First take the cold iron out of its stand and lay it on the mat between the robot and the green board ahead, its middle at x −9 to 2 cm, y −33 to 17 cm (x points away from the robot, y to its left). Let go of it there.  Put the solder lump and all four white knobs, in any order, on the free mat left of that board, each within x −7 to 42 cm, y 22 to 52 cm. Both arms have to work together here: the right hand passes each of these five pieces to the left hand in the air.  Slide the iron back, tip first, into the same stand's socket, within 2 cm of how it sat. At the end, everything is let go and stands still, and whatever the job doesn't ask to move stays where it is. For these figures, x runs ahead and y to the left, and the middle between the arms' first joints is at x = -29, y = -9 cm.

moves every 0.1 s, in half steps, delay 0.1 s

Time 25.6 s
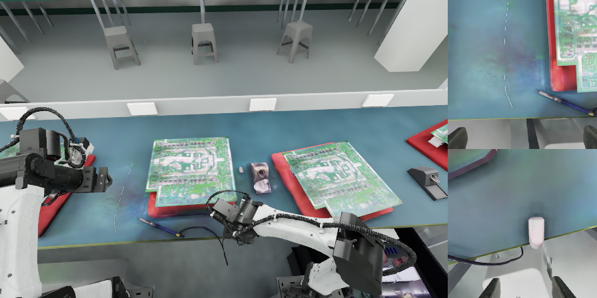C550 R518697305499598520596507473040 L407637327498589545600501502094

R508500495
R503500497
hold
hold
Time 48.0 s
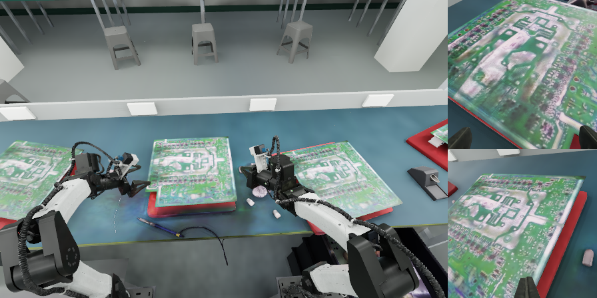C550 R521667359434539565575536555000 L428672354571548552559501419087

R496494501 L503494492
R497494501 L501494492
R497494501 L503494492
R497494501 L502498494
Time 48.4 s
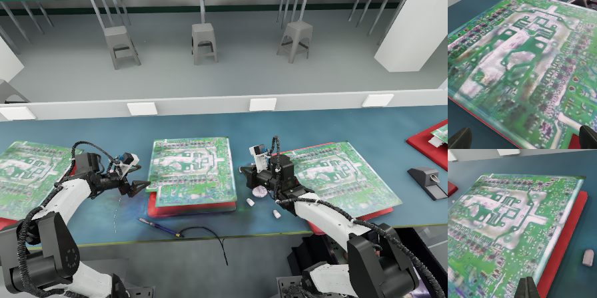C550 R521667359434539565575536555000 L428671354570549552559502419087

R497494501
R497496501
hold
hold
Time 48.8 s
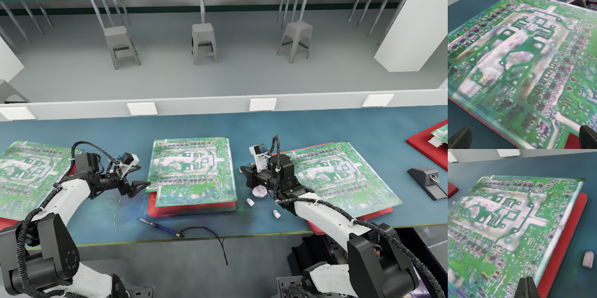C550 R521666359434538565575535556000 L428671353570549552559501419087

hold
hold
R516506497498502499540
R533512497496506499540
R580528491494514498528
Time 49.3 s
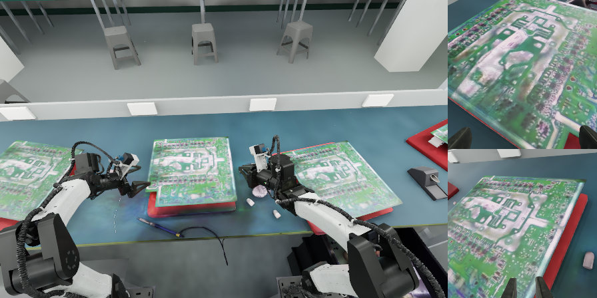C550 R521666359434538565575535556039 L428671353570549552559501419087

R621546482492520497505
R652570463491526497500
R652582451489526496500
R614592450491518497500
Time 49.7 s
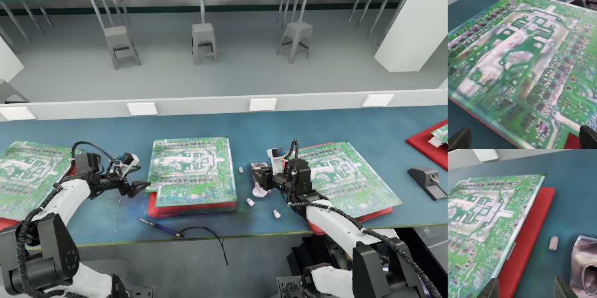C550 R543673358445540573583537542043 L428671353570549552559501419087

R582592455494512498500
R539578467
R519562477
R509538488
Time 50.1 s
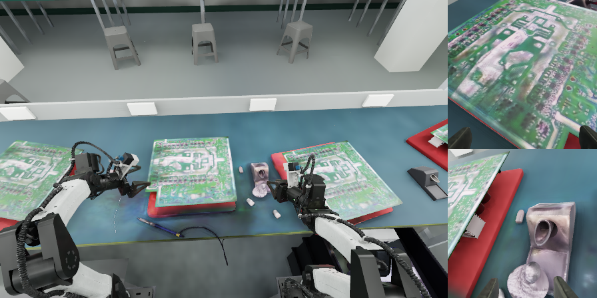C550 R553684353449542575585538536043 L428671353570549552559501419087

R507528488
R507520488
R508526484
R509530482492500497500
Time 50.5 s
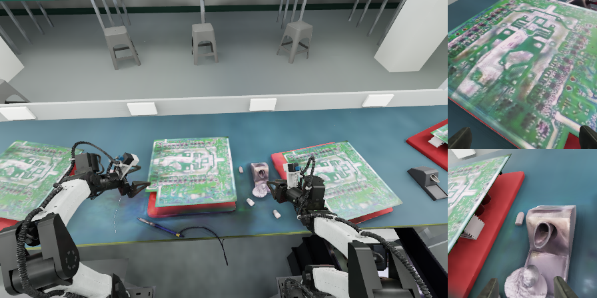C550 R553683354449540576585537538043 L428671353570549552559501419087

R509532482492500497500
R506528483492502499500
R502520488
R502510494
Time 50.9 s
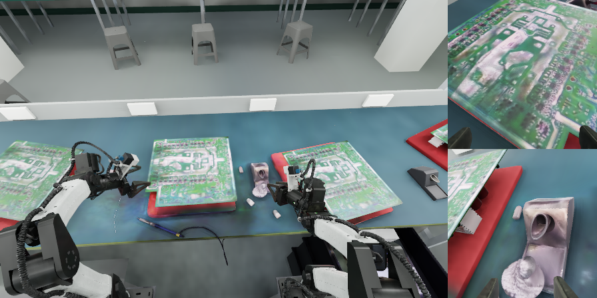C550 R553687352449542575585538537043 L428671353570549552559501419087

R501504498
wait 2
R498508506501500496500
R493516512505500493500
R484528522506498489500
